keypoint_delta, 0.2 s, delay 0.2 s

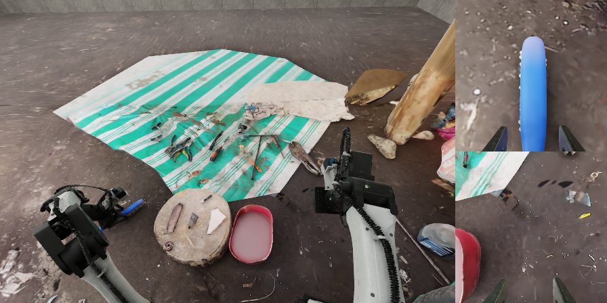R 264 578 325, 2 89 46, 100 1 -7, 40. L -441 784 403, 46 80 38, 65 -1 -76, 46. Camera 813, -2 73 68, 100 3 0

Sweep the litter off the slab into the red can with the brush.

R500500500505500500496500500 L500496500501501498496500505
